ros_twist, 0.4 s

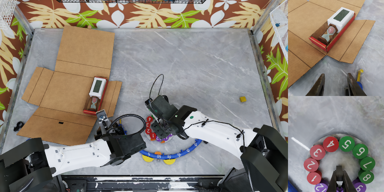R 233 -73 38, 22 17 -96, 61 -79 0, 11. L 231 139 61, 75 31 -59, 39 -92 0, 33. Camera -4 -2 854, 41 -1 -91, -1 -100 0

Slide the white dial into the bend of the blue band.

right_twist: {linear: {x: -0.001, y: 0.000, z: -0.001}, angular: {x: 0.00, y: 0.00, z: 0.00}}
right_gripper: {position: 0.000}
left_twist: {linear: {x: 0.000, y: 0.000, z: 0.000}, angular: {x: 0.00, y: 0.00, z: 0.00}}
left_gripper: {position: 0.034}
